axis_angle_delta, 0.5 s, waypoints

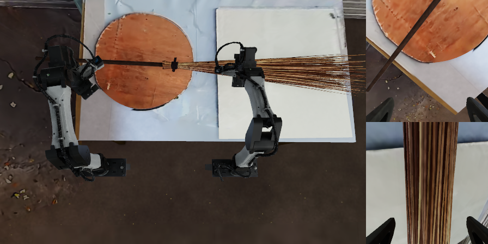R 437 -304 99, 41 -8 -91, 91 -1 41, 93. L 334 322 229, 28 -17 -94, -76 -64 -11, 94. Camera 8 18 1278, 16 -6 -99, 0 -100 6

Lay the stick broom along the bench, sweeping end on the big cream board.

right position: 2.0 -0.3 -5.2; rotation: 0.15 0.99 0.05 0.7; gripper: 9.4
left position: 0.0 0.0 0.0; gripper: 9.4
